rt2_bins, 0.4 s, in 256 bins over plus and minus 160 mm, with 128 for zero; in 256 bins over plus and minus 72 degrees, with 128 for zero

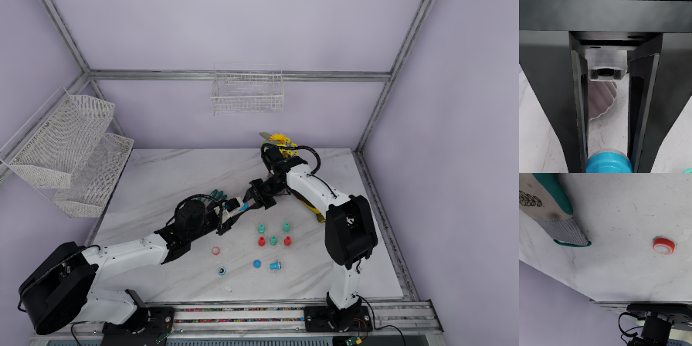R 308 -19 166, -12 70 -71, -77 -52 -37, 24. L 292 8 176, 62 -73 -31, -78 -51 -37, 39. Camera -128 -52 866, 64 -1 -77, -1 -100 1

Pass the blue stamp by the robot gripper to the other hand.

0 129 129 130 129 127 128 153 127 128 127 128 128 128 255
